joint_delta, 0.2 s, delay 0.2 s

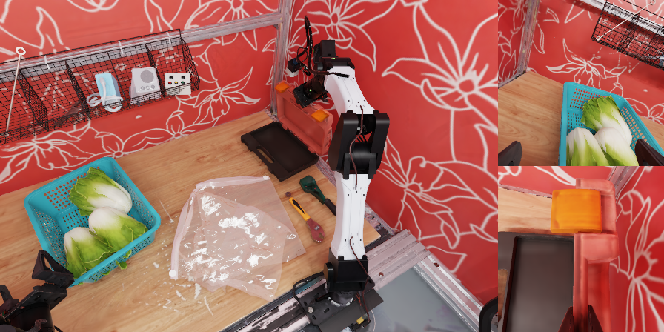R joints -26 127 129 -55 -12 -32, 518 -522 209, 62 -7 -78, 10 -98 17, 11. L joints -15 37 10 25 -24 -21, 284 293 214, 99 15 -3, 15 -92 36, 94. Camera -88 2 742, 59 -32 -75, -47 -88 1

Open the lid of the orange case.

R488516530480464519494
